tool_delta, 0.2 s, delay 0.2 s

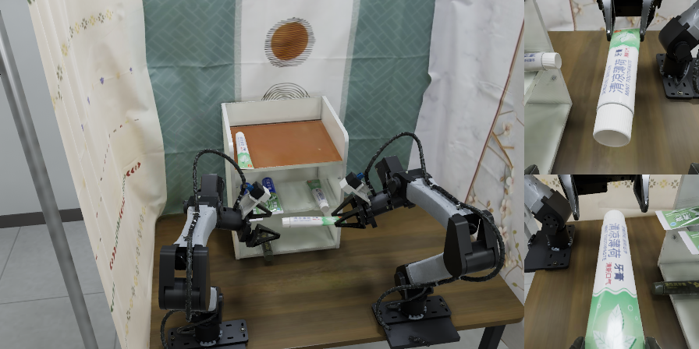R 190 832 1048, -92 37 -8, -8 3 100, 38. L 16 834 1029, 92 34 20, 21 2 -98, 87. Camera 1061, -1 55 83, 100 1 0

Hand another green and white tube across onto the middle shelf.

R496493506506504495462 L505514498493504500501
